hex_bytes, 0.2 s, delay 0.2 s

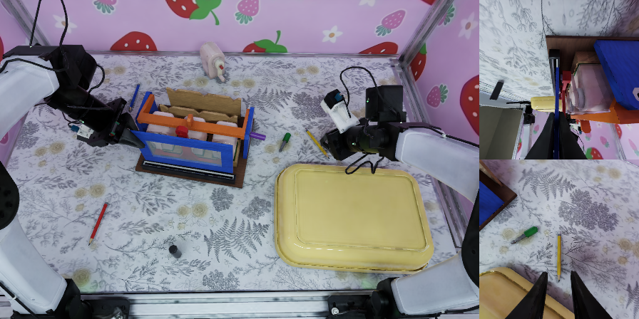R 245 628 396, -27 82 51, 87 -1 49, 32. L -211 570 344, 57 82 -8, 16 -1 99, 5. Camera 696, 2 88 47, 100 -3 0

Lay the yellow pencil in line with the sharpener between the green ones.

800800800800800800A707FB7FE802800800800FFF
